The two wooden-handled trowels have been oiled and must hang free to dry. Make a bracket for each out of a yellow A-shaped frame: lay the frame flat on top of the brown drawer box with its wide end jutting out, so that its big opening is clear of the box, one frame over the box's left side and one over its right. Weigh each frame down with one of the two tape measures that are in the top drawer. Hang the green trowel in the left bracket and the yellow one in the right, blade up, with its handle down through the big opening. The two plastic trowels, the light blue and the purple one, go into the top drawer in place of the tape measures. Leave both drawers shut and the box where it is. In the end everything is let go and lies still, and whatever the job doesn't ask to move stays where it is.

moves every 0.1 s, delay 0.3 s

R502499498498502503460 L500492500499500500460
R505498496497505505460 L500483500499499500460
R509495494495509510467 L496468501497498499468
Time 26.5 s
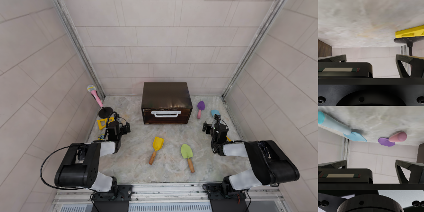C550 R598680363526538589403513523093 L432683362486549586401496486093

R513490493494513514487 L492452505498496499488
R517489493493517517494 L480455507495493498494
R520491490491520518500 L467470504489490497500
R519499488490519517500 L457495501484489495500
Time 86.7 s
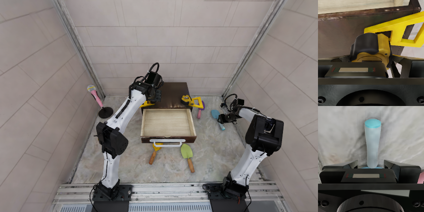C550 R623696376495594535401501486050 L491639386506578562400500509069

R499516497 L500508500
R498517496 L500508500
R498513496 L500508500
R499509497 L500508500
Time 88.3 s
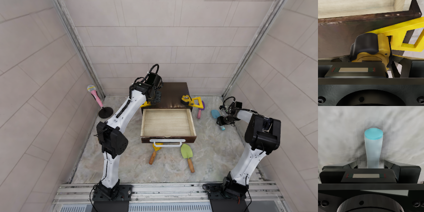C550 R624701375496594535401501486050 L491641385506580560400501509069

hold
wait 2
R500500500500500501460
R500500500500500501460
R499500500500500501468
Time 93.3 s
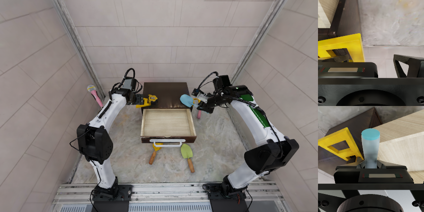C550 R558637362461584538454518413023 L460649386501581559400502499085

R468491495504491500490 L491495492
R467496497503491499490 L490493492500503500500
R460497496503488499490 L487492493
R469494496503491499490 L489490493
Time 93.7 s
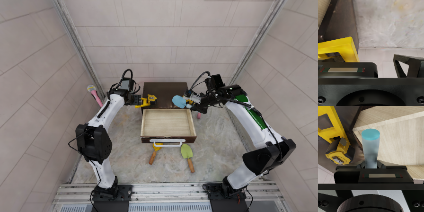C550 R547635359456583535464520409023 L456651386500582557400501498085

R473500497503490498490 L490490493
R474506497502489498490 L491490492502503500500
R473510497501487497490 L490490492502503500500
R471518497499485496490 L493489492
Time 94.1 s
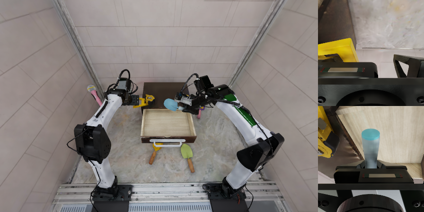C550 R536637357453584529474518405023 L453652386500583556400501498085

R475522498499484496490 L497488494502502501500
R482517498499486497490 L500489494502502501500
R486520497499486497490 L503484491502502501500
R487523498498486497490 L506479489502502501500
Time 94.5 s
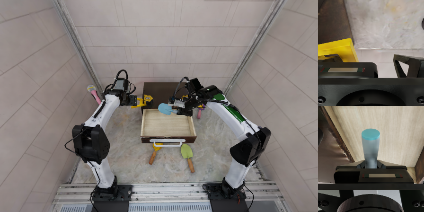C550 R528645357454587520486515402023 L450652386501583556400502498085

R489517498499487498490 L507478488502502501500
R489521498499490498490 L504469484
R490522498500493499490 L505460481503502500500
R491521497501496500490 L507451473504503500500
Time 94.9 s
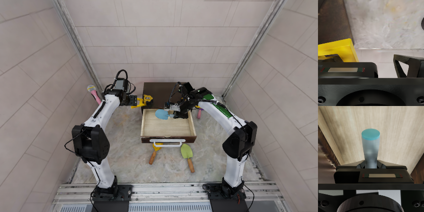C550 R524656357457590510498510401023 L450652385500583556400502499085

R492523498501499500490 L510447466504504500500
R493514500 L510459470503504501500
R493506503504500502490 L515471466503506501500
R493504503504502502490 L519483461503507501500
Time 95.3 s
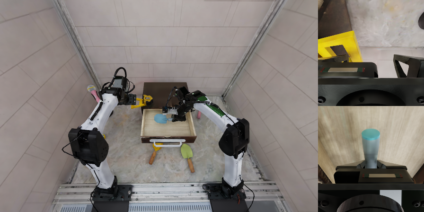C550 R523665356459591504503506400023 L450645381501583556400501499085

R494505501503502501490 L522490456502508501500
R495500501503502501490 L524487456504509501500
R495494502504501501490 L523484458507509501500
R496493501503500501490 L523486458507509501500
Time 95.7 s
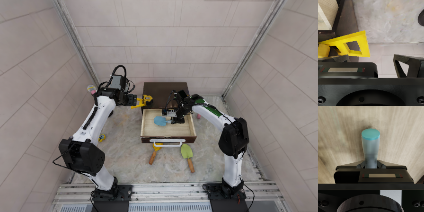C550 R522671355459591504502505400023 L455638370504581558400501505085

R497493500 L516488469506507501500
R498493500 L516490471506507500500
R498494499 L517494468506507501500
R498494499 L521497459506509501500
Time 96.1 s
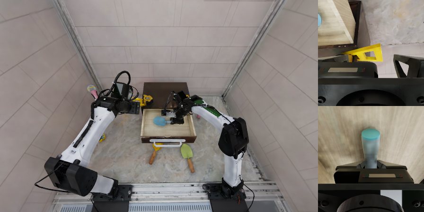C550 R522671356459591505501506400023 L461635359508579561401501513085

R499494500 L516493468506507500500
R500494500 L512495470507505499500
R501494500 L512502469507504499500
R501494500 L515509463506506499500
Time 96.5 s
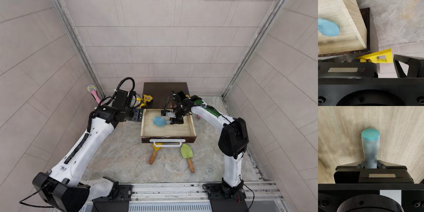C550 R521671356458591505502507400023 L467635348513577562402499521085

R501494500 L514511461507506498500
R501496500 L510511464509504497500
R501498500 L507510472508503497500
L506514475507502497500
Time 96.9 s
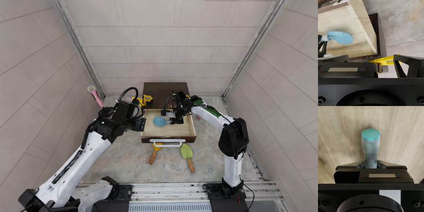C550 R521670356458591506502508400023 L472638336519574565404499529085

L505518476508501496500
L504517479507501497500
L502518479507500496500
L502516482508500495500
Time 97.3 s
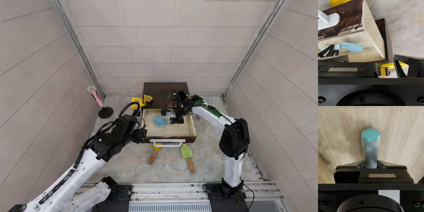C550 R521670356458591507501508400023 L475645326523570568406499534085

L502519482507500496500
L500516485506500496500
L501511489506499496500
L501510491505499496500
